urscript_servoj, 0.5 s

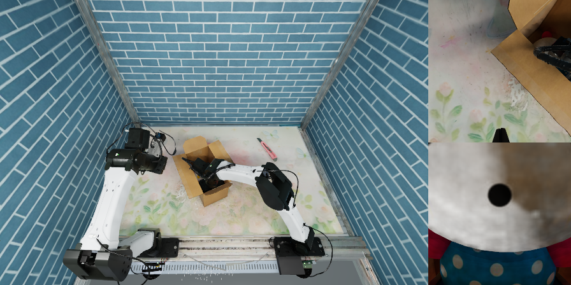R joints 56 128 98 -51 5 30, 268 71 29, 15 7 -99, 44 -90 0, 77. L joints -3 66 77 -70 7 13, 263 272 268, 49 -16 -86, -30 -95 0, 0. Camera -131 62 880, 64 -1 -77, -1 -100 1
servoj([0.9845, 2.2267, 1.7111, -0.8919, 0.0912, 0.5166]) # right
rq_move(45) # right
servoj([-0.0448, 1.1554, 1.3389, -1.2299, 0.1285, 0.2255]) # left
rq_move(255) # left

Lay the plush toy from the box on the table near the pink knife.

servoj([0.9781, 2.2348, 1.6955, -0.8786, 0.0865, 0.5090]) # right
rq_move(85) # right
